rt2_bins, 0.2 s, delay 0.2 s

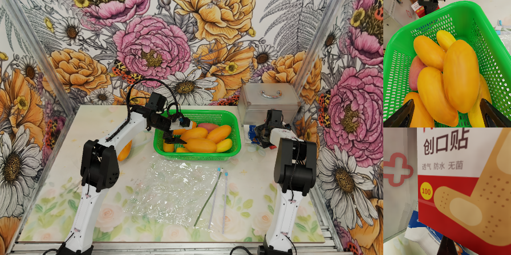R 536 -396 34, 60 -6 -80, -76 -34 -55, 0. L 482 -36 125, 7 -79 -61, -93 18 -33, 84. Camera -136 -47 878, 65 -2 -76, -1 -100 1

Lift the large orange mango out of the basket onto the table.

0 128 128 128 128 128 128 255 127 126 123 126 129 125 31
